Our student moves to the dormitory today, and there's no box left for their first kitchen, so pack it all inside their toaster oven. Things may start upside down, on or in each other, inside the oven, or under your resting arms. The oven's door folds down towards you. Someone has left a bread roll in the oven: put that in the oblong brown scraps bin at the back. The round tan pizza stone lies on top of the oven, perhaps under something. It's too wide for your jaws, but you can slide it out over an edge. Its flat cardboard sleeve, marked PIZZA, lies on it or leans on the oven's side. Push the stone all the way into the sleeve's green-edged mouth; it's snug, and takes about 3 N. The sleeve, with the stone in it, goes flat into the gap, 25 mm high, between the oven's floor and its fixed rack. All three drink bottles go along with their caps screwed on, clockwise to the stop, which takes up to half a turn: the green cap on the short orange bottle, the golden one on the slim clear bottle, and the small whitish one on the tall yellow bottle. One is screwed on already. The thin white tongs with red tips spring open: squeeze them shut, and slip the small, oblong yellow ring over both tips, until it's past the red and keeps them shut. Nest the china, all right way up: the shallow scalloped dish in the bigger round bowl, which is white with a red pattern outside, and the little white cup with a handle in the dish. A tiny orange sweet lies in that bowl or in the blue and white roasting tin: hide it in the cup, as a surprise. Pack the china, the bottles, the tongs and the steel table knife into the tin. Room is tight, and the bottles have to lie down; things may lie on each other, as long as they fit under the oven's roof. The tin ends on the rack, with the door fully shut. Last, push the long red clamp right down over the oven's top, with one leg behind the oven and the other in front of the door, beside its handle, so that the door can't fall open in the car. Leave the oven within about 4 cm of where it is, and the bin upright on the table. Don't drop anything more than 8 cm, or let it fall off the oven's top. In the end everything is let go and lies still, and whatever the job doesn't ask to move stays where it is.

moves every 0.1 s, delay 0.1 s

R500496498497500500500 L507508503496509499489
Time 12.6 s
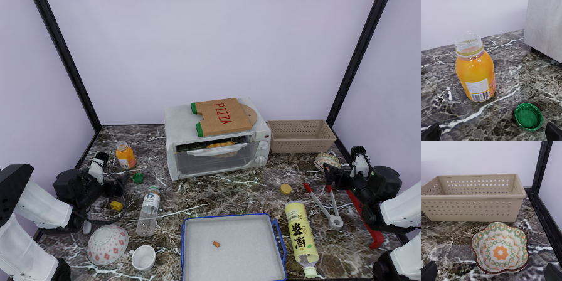C541 R609646385493522597600507505096 L413653383525528593596506473097

R499492497495500501500 L513516507492517498489
R499480498496500501500 L511517518492524497493
R500470501499500500500 L505510530495527498500
R499470504 L499502531499528497500
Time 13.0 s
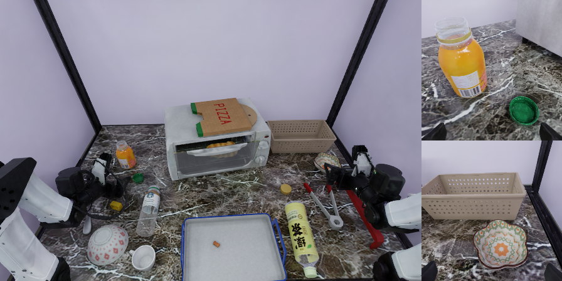C541 R609642383493524597600508505096 L414659387538535586592500460086

R498472506499498500500 L499500525501529496500
R493479505497496499500 L497499517502528494500
R488482505496493498500 L494499513502528493500
R476482507496487493500 L487495513505524494500
